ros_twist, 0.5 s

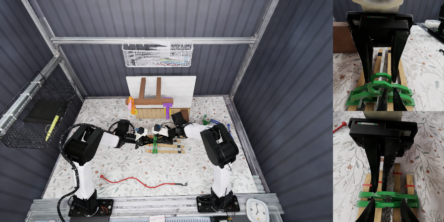R 335 -9 73, 2 82 -57, 100 0 3, 34. L 323 25 68, -5 -97 -24, -100 5 1, 6. Camera -131 -53 891, 64 -2 -77, -2 -100 0

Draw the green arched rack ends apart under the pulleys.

right_twist: {linear: {x: -0.004, y: 0.003, z: 0.001}, angular: {x: 0.00, y: 0.01, z: 0.01}}
right_gripper: {position: 0.000}
left_twist: {linear: {x: 0.000, y: 0.000, z: 0.001}, angular: {x: 0.00, y: 0.00, z: 0.00}}
left_gripper: {position: 0.000}
